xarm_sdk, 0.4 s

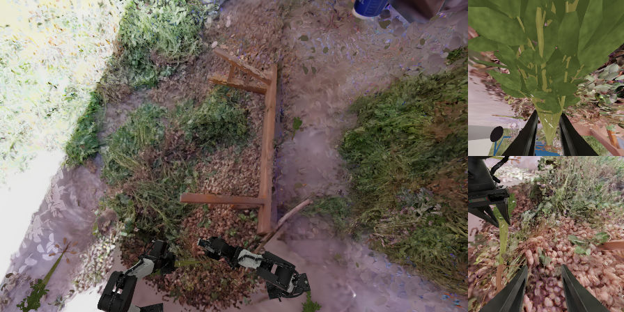R 258 9 164, 38 66 -65, 89 -46 6, 50. L 205 187 79, -8 -41 -91, 99 -15 -2, 30. Camera 70 -101 1520, 44 -8 -89, -18 -98 0
right.set_servo_cartesian([257.8, 9.0, 163.6, 174.9, -49.4, 66.4])
right.set_gripper_position(451)
left.set_servo_cartesian([205.1, 187.1, 78.5, -178.7, 24.8, 82.2])
left.set_gripper_position(271)

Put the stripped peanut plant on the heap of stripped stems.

right.set_servo_cartesian([211.4, 42.3, 145.4, 178.2, -43.2, 78.3])
right.set_gripper_position(449)
left.set_servo_cartesian([205.0, 187.3, 78.3, -178.6, 24.8, 82.2])
left.set_gripper_position(2)
